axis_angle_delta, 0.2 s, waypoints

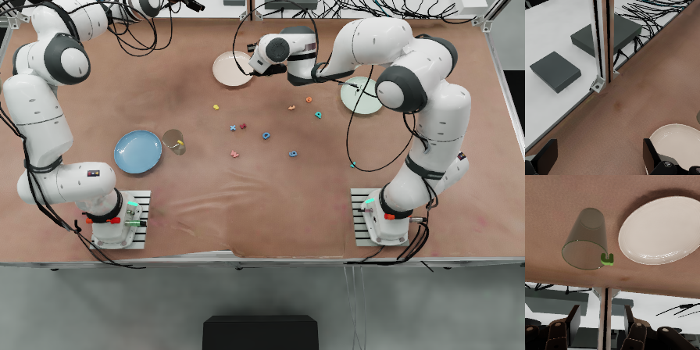R 617 -50 224, 70 11 -71, -16 99 0, 50. L 807 215 260, 42 -53 -74, -78 -63 0, 89. Camera -276 -23 1193, 33 -2 -94, -2 -100 1

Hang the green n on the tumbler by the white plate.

right position: -0.1 0.0 0.0; rotation: -0.34 -0.35 -0.87 0.1; gripper: 5.0
